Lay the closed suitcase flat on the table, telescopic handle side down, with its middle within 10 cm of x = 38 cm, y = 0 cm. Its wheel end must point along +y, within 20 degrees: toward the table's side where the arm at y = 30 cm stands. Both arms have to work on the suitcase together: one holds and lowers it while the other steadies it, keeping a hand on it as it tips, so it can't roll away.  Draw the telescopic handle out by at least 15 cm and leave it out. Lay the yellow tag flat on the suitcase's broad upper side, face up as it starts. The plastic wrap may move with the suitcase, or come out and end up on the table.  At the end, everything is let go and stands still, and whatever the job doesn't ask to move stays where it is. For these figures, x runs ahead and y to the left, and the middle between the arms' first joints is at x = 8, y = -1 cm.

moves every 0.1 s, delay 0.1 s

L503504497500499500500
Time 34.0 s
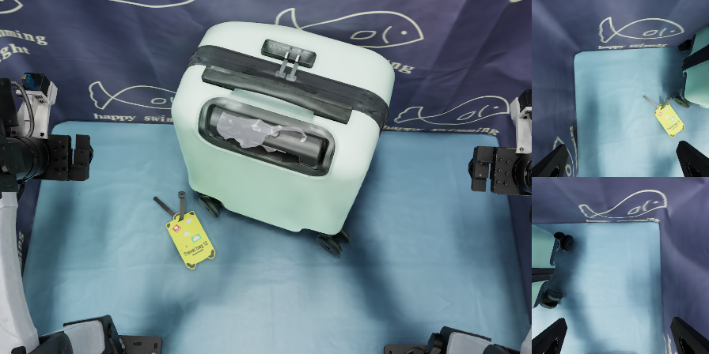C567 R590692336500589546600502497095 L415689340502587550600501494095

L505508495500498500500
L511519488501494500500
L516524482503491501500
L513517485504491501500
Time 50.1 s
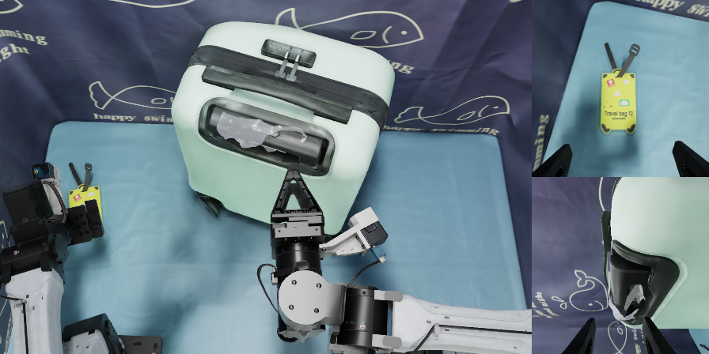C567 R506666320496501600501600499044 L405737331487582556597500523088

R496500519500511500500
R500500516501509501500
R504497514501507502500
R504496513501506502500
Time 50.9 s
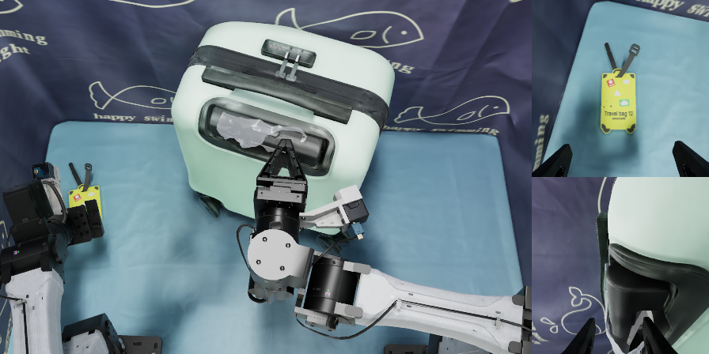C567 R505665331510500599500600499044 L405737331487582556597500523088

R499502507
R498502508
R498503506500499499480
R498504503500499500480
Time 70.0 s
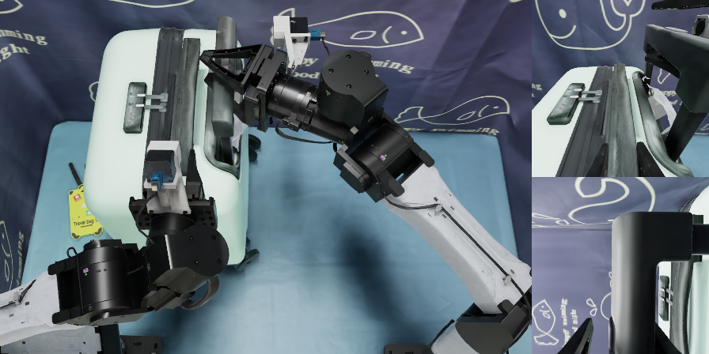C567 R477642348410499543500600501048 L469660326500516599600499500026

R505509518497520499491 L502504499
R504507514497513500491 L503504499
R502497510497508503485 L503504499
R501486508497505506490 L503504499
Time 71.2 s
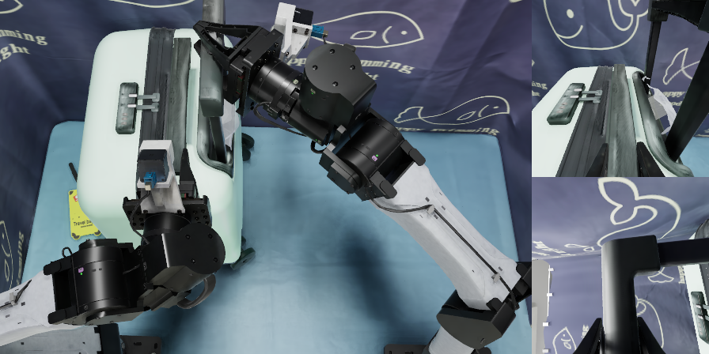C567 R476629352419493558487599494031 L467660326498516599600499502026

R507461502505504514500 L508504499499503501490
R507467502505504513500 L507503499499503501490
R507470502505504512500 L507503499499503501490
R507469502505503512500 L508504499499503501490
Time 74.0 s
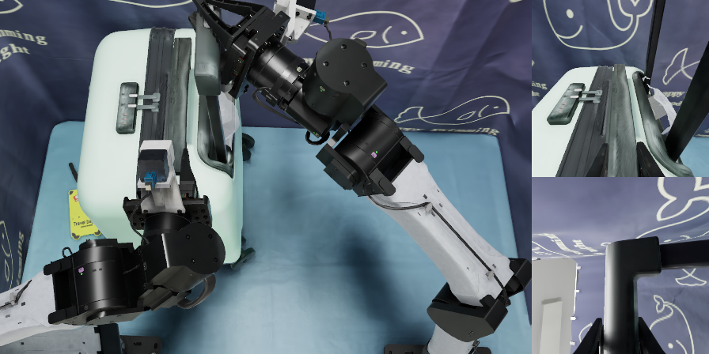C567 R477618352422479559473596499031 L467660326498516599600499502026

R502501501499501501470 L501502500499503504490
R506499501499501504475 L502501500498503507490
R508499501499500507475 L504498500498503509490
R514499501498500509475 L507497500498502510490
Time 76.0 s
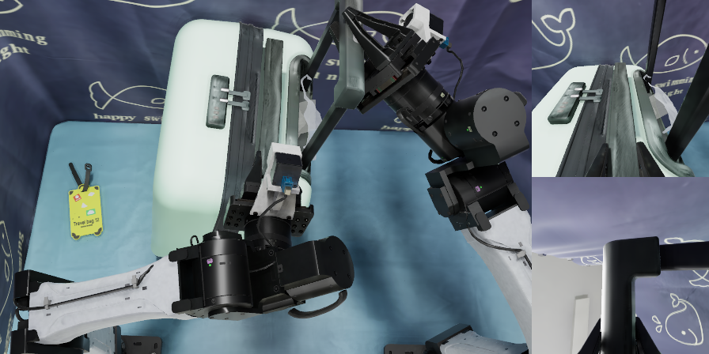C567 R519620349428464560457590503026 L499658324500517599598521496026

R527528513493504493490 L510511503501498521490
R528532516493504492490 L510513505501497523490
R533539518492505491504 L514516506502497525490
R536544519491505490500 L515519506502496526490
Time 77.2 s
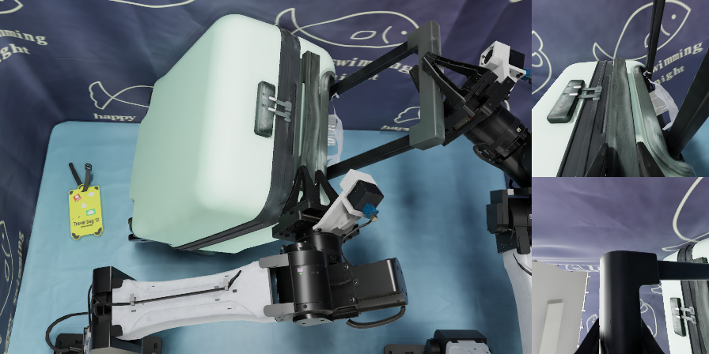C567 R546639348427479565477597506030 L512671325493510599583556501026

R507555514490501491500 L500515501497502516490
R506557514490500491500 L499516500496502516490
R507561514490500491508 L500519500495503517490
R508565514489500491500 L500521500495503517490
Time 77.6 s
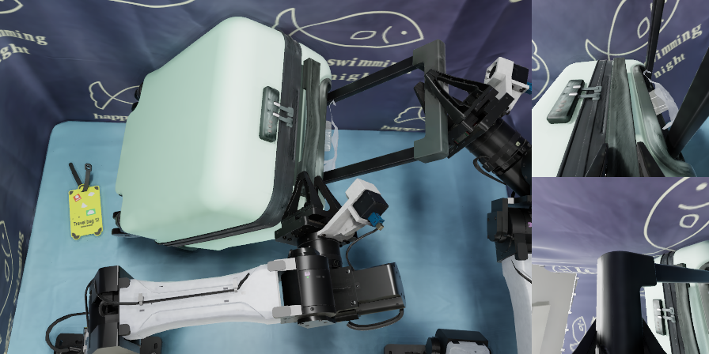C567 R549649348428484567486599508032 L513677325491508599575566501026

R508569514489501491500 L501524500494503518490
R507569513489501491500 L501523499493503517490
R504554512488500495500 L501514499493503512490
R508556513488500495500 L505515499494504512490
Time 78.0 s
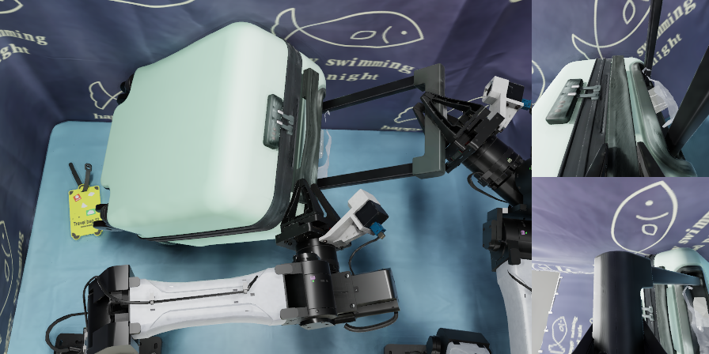C567 R552662348428491568495599509033 L512685326490507599565576501026

R512561514488501494500 L509518498494504512490
R511558513488501495500 L510516498494504511490
R512558513488502495500 L512516497494504511490
R514561513488502495500 L515518496494504511490
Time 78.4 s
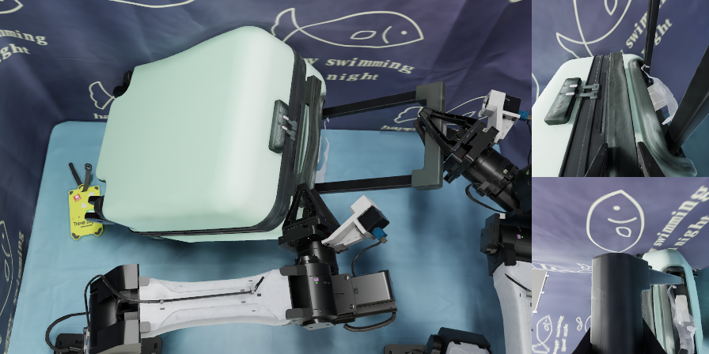C567 R554673348427495568502600509033 L513692327489508599557582500026

R513558512488502495500 L515517495495504510490
R513561512488502495506 L517519494495504510504
R513561511489501494500 L517520493495504509500
R511558510489501495500 L517518493495504508500
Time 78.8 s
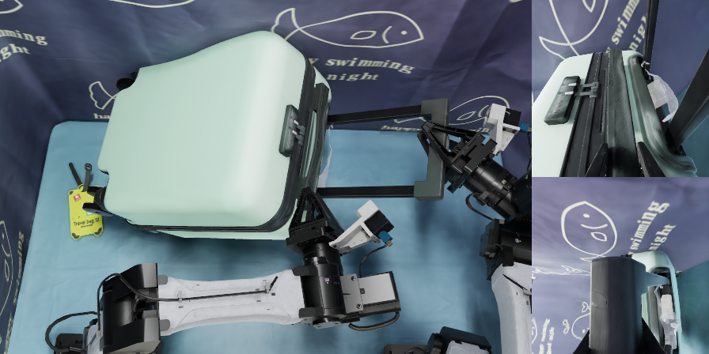C567 R558684348429501570508599507032 L515698328488509599548588498026

R513560510490501495500 L519519492495504508500
R514560509491501494500 L521520491495504508500
R514556509491501495500 L522518491495504507490
R513556507493500494506 L523519491494505507504
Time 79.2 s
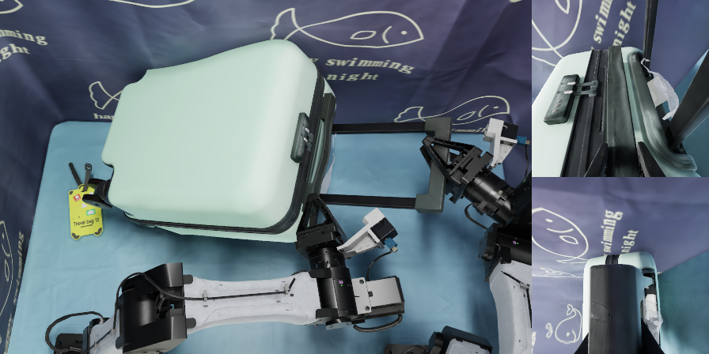C567 R563698349431508572515599504030 L518707328487508599537593497027

R512554505494500494500 L523518490494505506500
R510549503495499494500 L524516490494505504500
R510550504496499493500 L526518489495505504500
R509548504498498493500 L528518488495504504500
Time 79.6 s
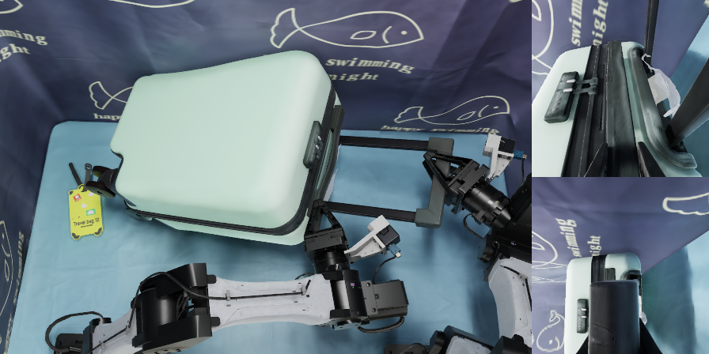C567 R568712349433515573520598498028 L521715329486510599526596494027

R506541503499497494500 L525515488496504503500
R505544501498497494500 L524518487495504503500
R502544500499496494500 L523519487495504503500
R500539500499496495500 L521517487495504502500
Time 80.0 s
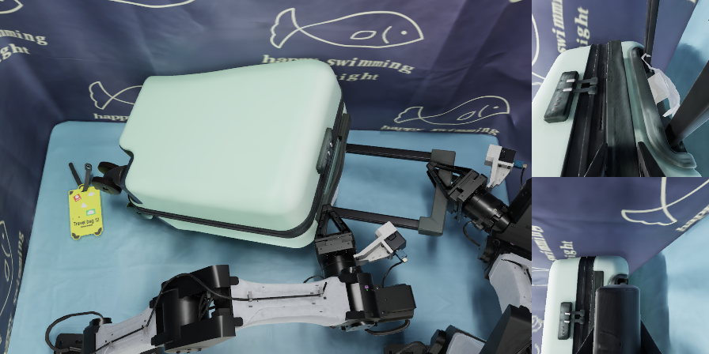C567 R573724350436520574527596497028 L525722329486510598518598493027

R499540500499495496507 L521519487495504502500
R498535500499496496500 L519517487495504502500
R497532500499495496500 L519516487495504501500
R496528499498496497500 L517514488494503501500
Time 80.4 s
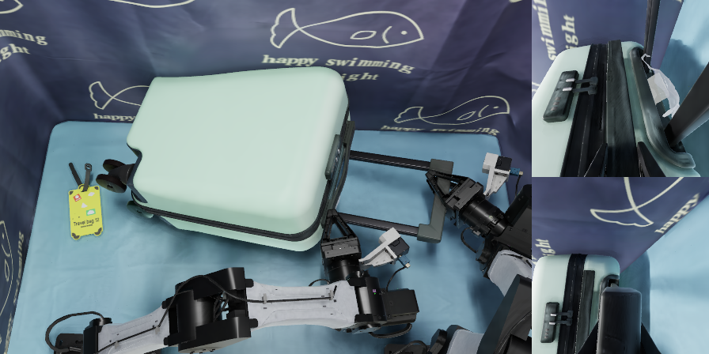C567 R575733350437523574531595497027 L527727329486510599513599492027

R496526499498496497500 L516513488494503501500
R495526499498497498500 L515513488494503501500
R495524499499497498500 L514512488494503501500
R495522499499497498500 L514511488493503501500
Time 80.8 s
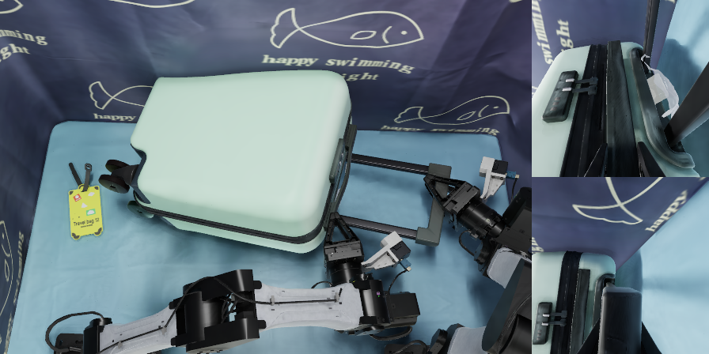C567 R575738350437524574533595497027 L529730328486509599510599492027

R496520500499497498500 L514510489493503500500
R496519500499497498500 L513510490493502500500
R496520500500497498500 L513510490493502500500
R496518499500497497500 L512509489493502500500
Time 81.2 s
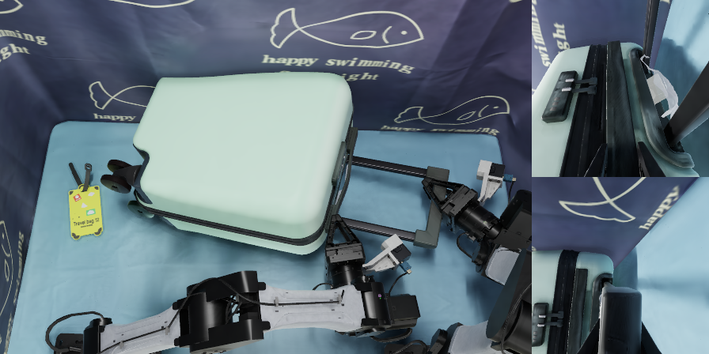C567 R575742350437525573532595496027 L529732328486509599508599492027

R495515499500497497500 L512507489493502500500
R495511499500497497500 L511505490493502499500
R494511499500497498500 L511505490493502499500
R495510499500497498500 L511505490493502499500
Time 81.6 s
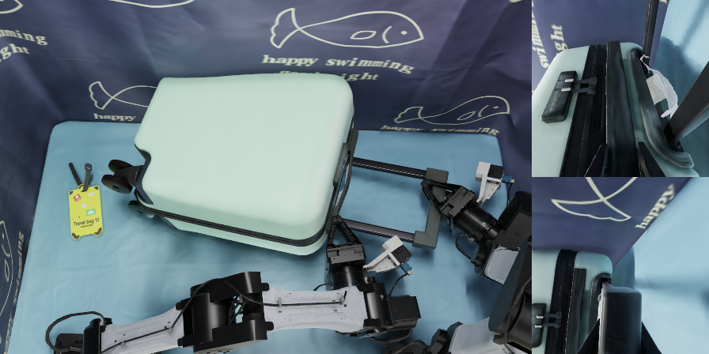C567 R575743350437525573533594496027 L530733328486509599507599492027

R495510499500497498500 L511505490493502499500
R496509499500497498500 L510504490494502499500
R496506499500497498500 L509502491495502498500
R496502499 L508500492497502498500
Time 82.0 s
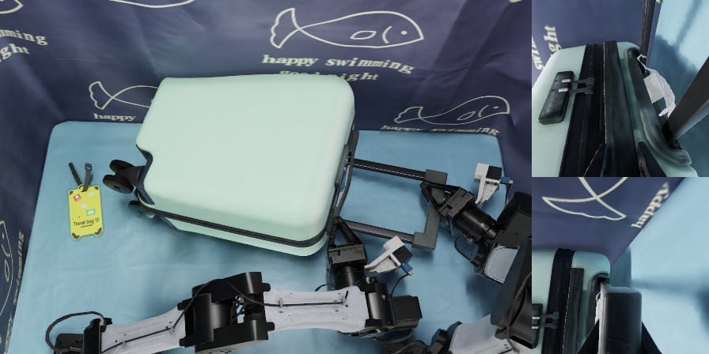C567 R576745350437526573534594496027 L530735328486512598506599489028

R496501499 L508498492497502498500
R496500500 L507498492498502498500
R496499500 L507497492498502498500
R496498500 L507497493499502498490
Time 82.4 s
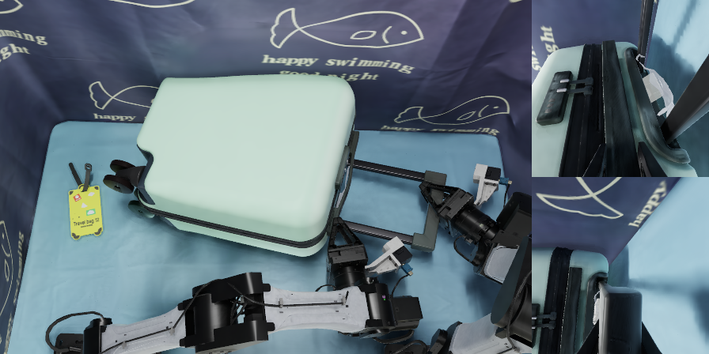C567 R575746350437527573535594495027 L530735328486513598506599488028

R497497500 L507497493499502498490
R497497500 L507496493499502498490
R498497500 L507496493499502498490
R498496500 L507496493499502497490
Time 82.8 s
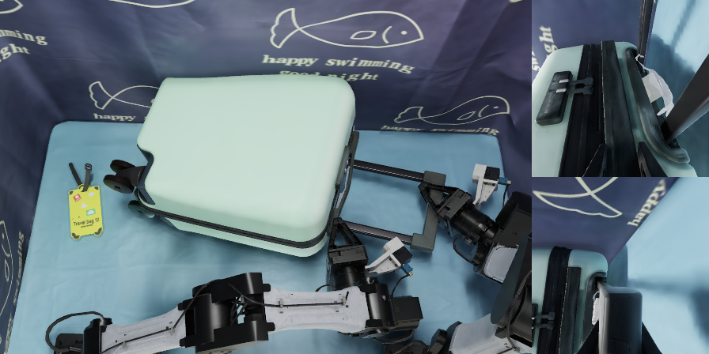C567 R575747350437528572536593495027 L531735328486514598506599487028

R498496500 L507496493499502498490
R498496500501499502526 L507496493499502498490
R498496500501499502526 L507496493499502498490
R499498500499500503515 L507495493500502497490
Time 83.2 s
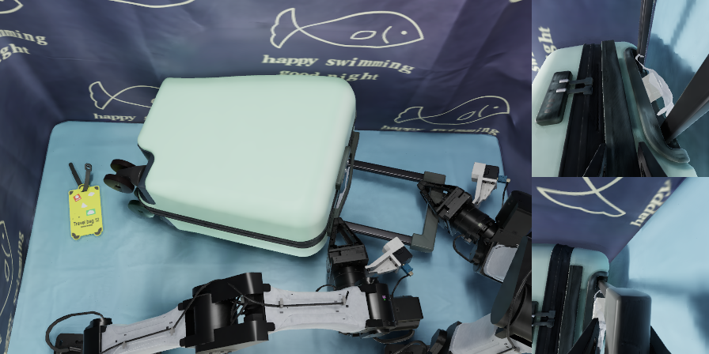C567 R575746350436527572538593499045 L531736328486514598505599486028

R502502499496502504500 L506494493500502496490
R502502498496502504500 L506494493500502496490
R502502499496502504500 L506494493501502496490
R505499494497503503478 L506494493501502496490
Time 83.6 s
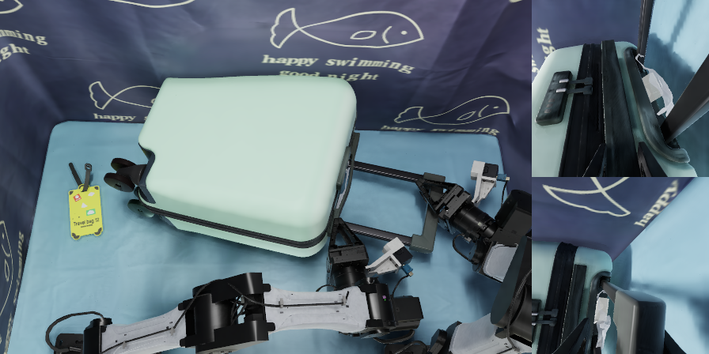C567 R574745350435526572537593500053 L531736328486514598504599486028

R509497490497504502478 L506494493501502496490
R516491481498506502504 L507497494500502497490
R521483472500507501513 L506501495
R524477470501506497514 L505506498499501501490
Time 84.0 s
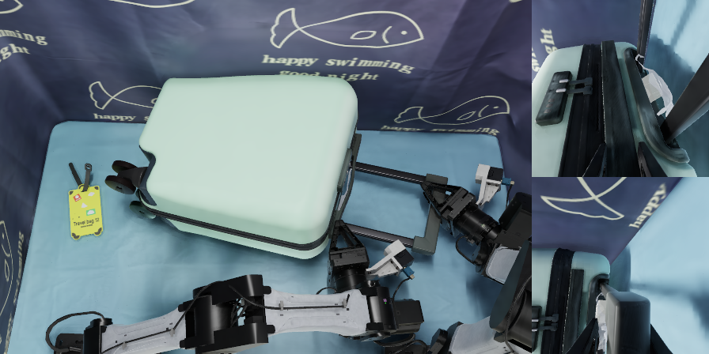C567 R577744348438527574535594495043 L532735326487514598506599487028

R521475472501503493505 L503511502499500503490
R514468480503496487500 L499519508498499505490
R510463487503492483500 L496527512498498507490
R507456490505488480500 L495535514497497509490
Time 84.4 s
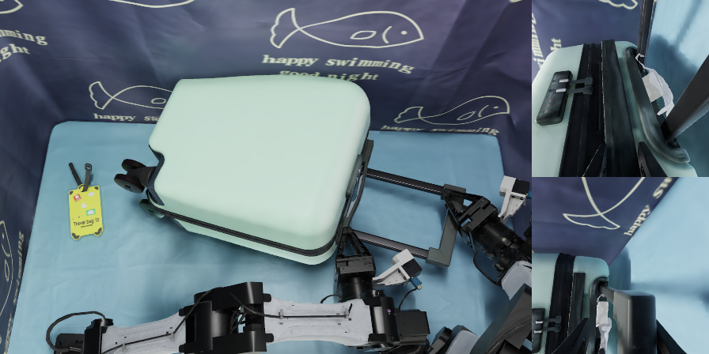C567 R585739342446535576541590488053 L535733323491514599507599487028

R505450491508487479500 L493541515497497511490
R501451492511488483500 L493544515495497511504
R497453491511488486500 L491550513494497513500
R494455491511489490500 L491554511493497513500
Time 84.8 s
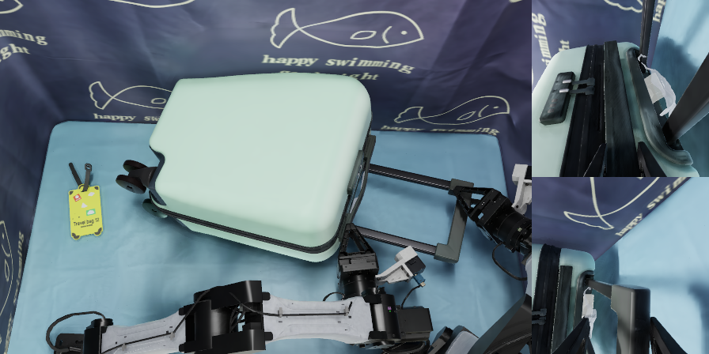C567 R590734341450549572560579488054 L536731324491511599508599490028

R500500500500500500500 L500500500500500500500
R500500500500500500500 L500500500500500500500
R497530492490504506500 L499473508504499494490
R494532487486503508500 L497472511505498498492
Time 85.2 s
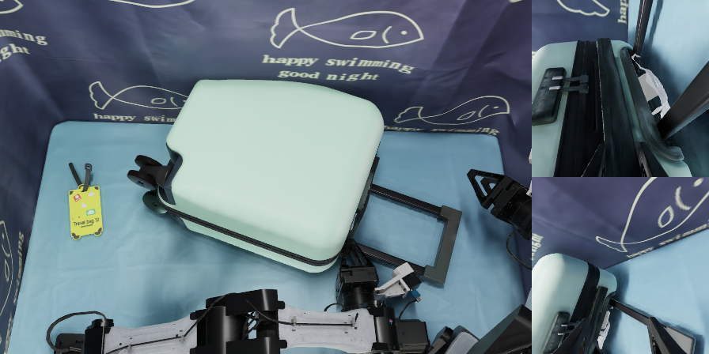C567 R594723346453542578570571504053 L537745320492518598499598482030

R493528485485503508500 L497471512506498497492
R492530484484503509500 L496470511506498497490
R491530483483503509500 L496471511506498497490
R491530483483503509500 L496471511506498497490
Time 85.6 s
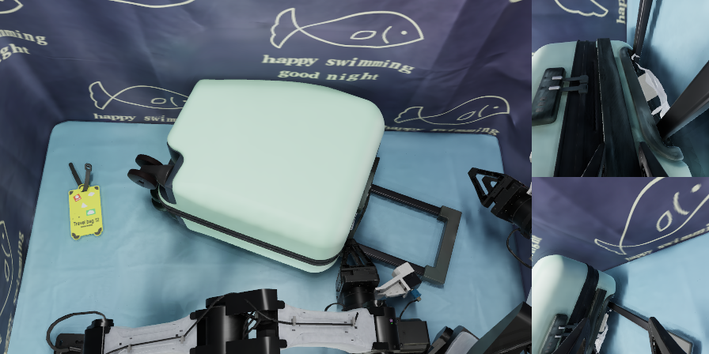C567 R594723347454541579571571505053 L537745320492518598499598481030

R492528483484503509500 L496472511506498497490
R494523486486502507500 L497474510506499497490
R496516489489502505500 L498475507506499498490
R497510492493501503500 L498476506506499498490
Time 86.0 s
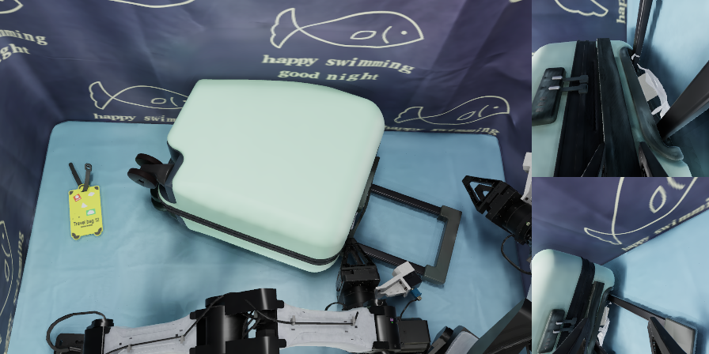C567 R593728344452545575566575498053 L537744321492519598499598480030

R498505494496501502500 L498480505506500498490
R498503496 L499483505507500499490
L499486504507500499490
L500489504507500500490
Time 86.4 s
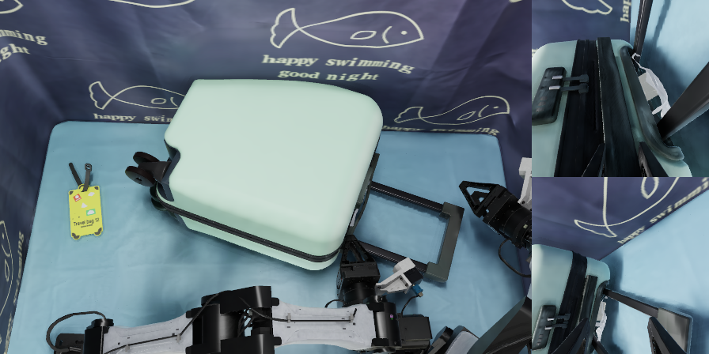C567 R592731342451548573564576493053 L537742321491521597501598479029

R501497501 L501492503507500501490
R501497501 L501492503507501501490
R499495501501500496500 L501489504506501501490
R497492502500499492500 L501488505506501500490
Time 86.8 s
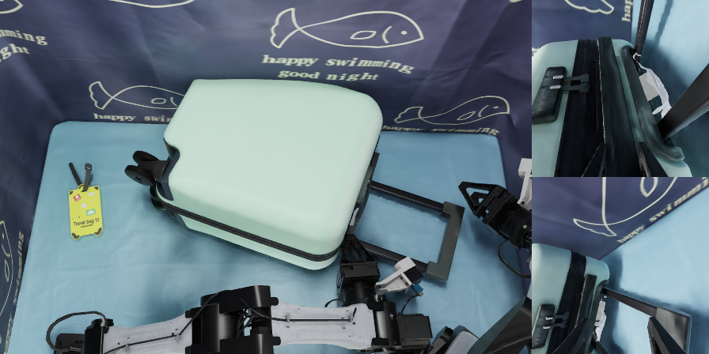C567 R592731342452548573564576493053 L537741321492520598502598480029

R493487503498499485500 L501484509505500501490
R490482505497498479500 L501480513505500501490
R492477507497498475500 L502481521505499501490
R495477507497499473500 L502483529505498502490
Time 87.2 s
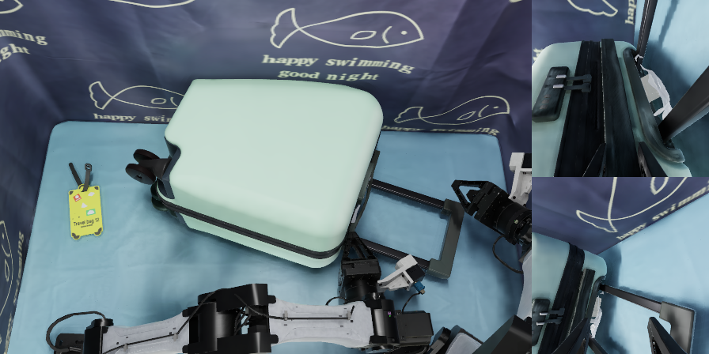C567 R588728343456556571574567493053 L538739322493520598503598480028

R499484505496501477500 L502488535505496503490
R501490503496502481500 L501493538504495504490
R505495502497502487500 L498497532504495504490
R506495502499502491500 L499499530504496503490
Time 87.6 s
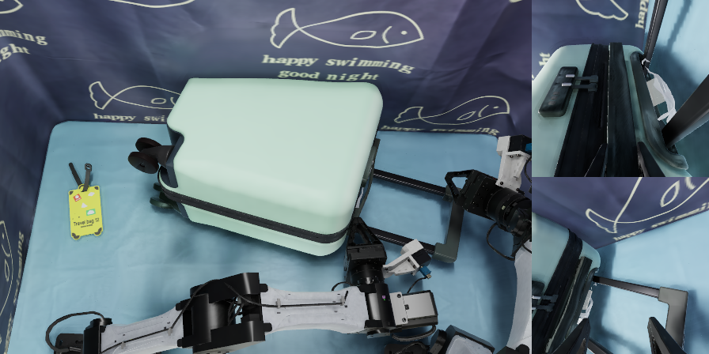C567 R585723344467566567586550493053 L540736329492519598504598482026

R506494503500501494500 L501501526503497503490
R504492504502500496500 L501502522503497503490
R502491505503500497500 L500505518503497502490
R502491505503499497500 L499509515503497502490
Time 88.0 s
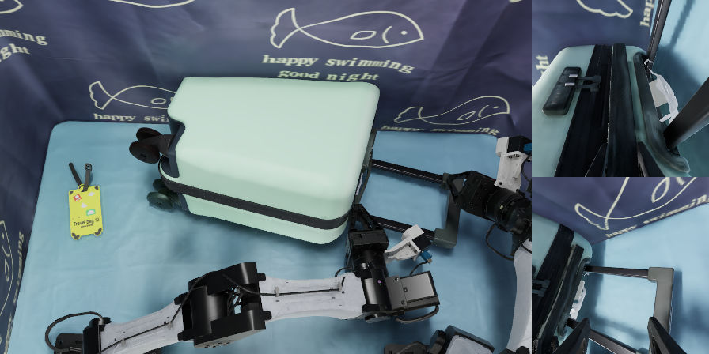C567 R586724343471570565588547489053 L540735335490518598503598482026

R501491505503499497500 L499510512503498502490
R501493504503499498500 L499513511503498502505
R500497502 L499516511503498502500
L498516511503497501500
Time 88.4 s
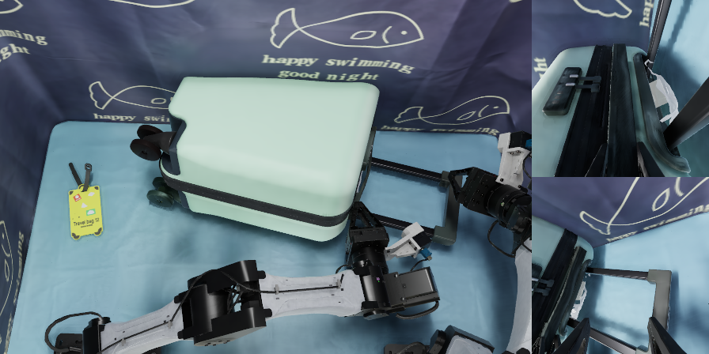C567 R586722344472569567589545491053 L541736336490518598502598482026

L498516511503497501500
L498518511503497501500
L498517510503497501500
L498518510503497501500
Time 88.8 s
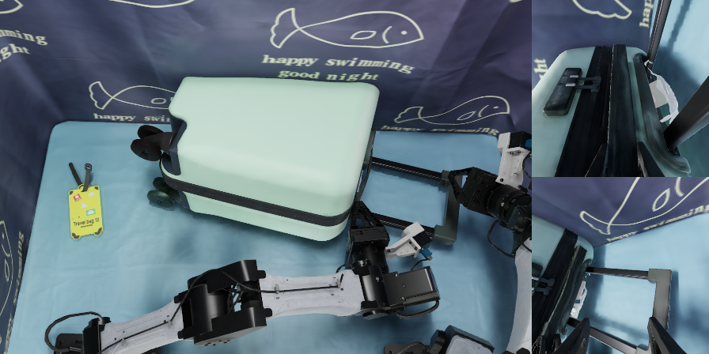C567 R586722344472569567589545491053 L541736336490518598502598482026

L497518510503497501500
L497518510503497501500
L497518510503497501500
L497518509503497501500
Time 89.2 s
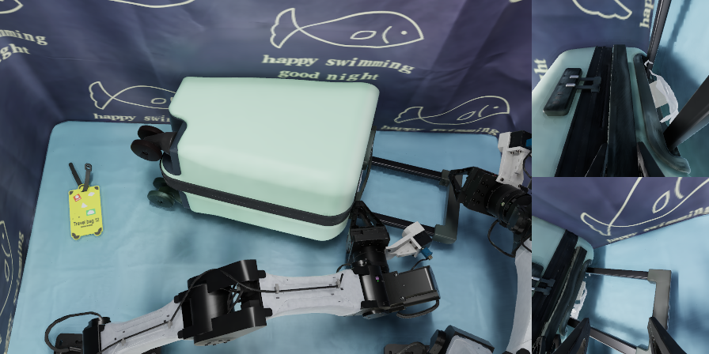C567 R587722345472569567589545491053 L541736336490518598502598482026

L497517509503497500500
L496515508502497500500
L496511506
L496508505
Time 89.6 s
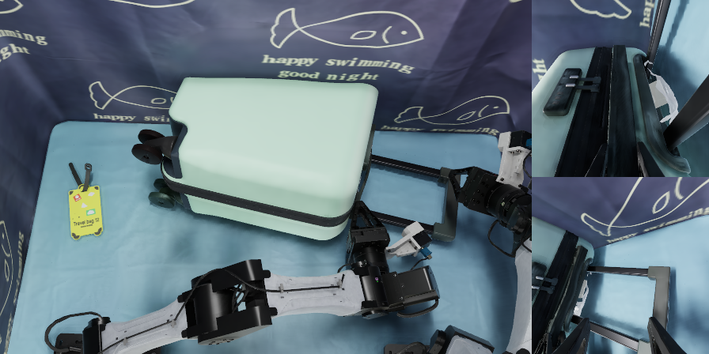C567 R587722345472568567589545491053 L541738337489515598502599485026

L496505504
L497505504
L498504503
L500503501
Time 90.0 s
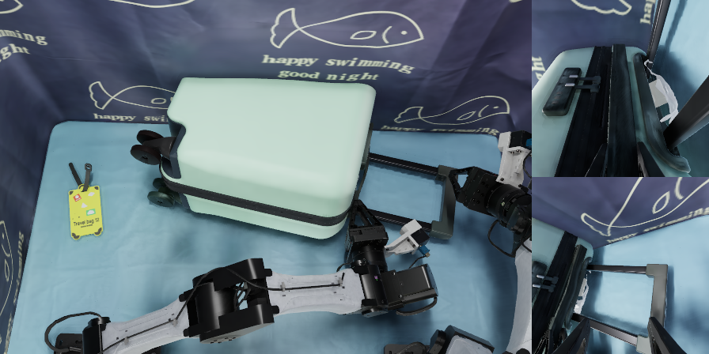C567 R587722345472568567589545491053 L541739338487514598502599486026

L501503500
L501503499
L502503499
L502502499
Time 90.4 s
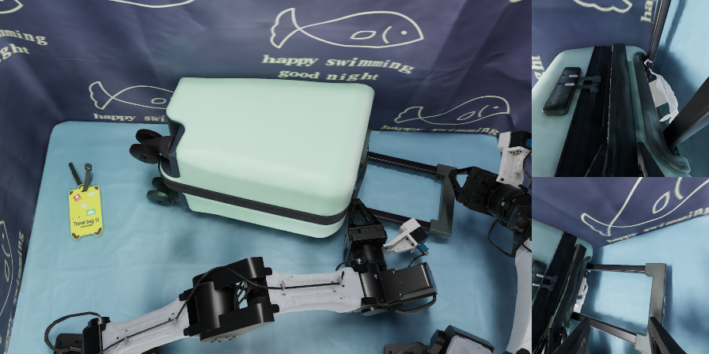C567 R587722345472568567589545491053 L540739339487514598502599486026

L502502499
L502502499
L503502499
L503502499
